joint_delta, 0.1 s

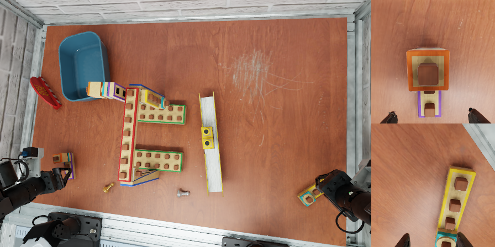R joints -39 91 60 -56 -6 4, 228 -466 78, 10 5 -99, -68 -73 -10, 46. L joints 18 57 29 -46 2 4, 182 353 63, 27 5 -96, 25 -97 1, 67. Camera 318 -181 696, 9 17 -98, 7 -98 -17

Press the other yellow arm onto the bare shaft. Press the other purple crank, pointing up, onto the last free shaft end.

R489524510496531529501 L500500500500500500501
